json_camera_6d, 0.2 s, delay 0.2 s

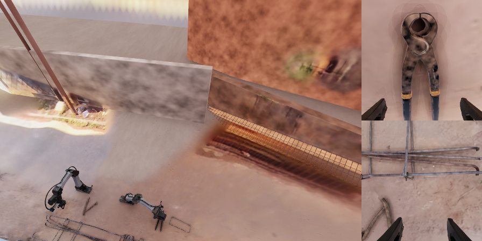R -1345 977 1935, -9 92 38, -98 -15 15, 55. L -238 1149 2025, 11 73 68, 97 8 -23, 92. Camera 2292, 0 -70 -71
{"right": {"position": [-1.345, 0.977, 1.935], "rotation": [-0.198, 0.354, -0.914, -0.976, -0.155, 0.151], "gripper": 0.055}, "left": {"position": [-0.238, 1.149, 2.025], "rotation": [0.222, -0.684, 0.695, 0.969, 0.076, -0.234], "gripper": 0.092}}

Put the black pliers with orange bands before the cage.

{"right": {"position": [-1.345, 0.977, 1.935], "rotation": [-0.198, 0.354, -0.914, -0.976, -0.155, 0.151], "gripper": 0.055}, "left": {"position": [-0.236, 1.161, 2.043], "rotation": [0.196, -0.700, 0.686, 0.974, 0.060, -0.217], "gripper": 0.093}}
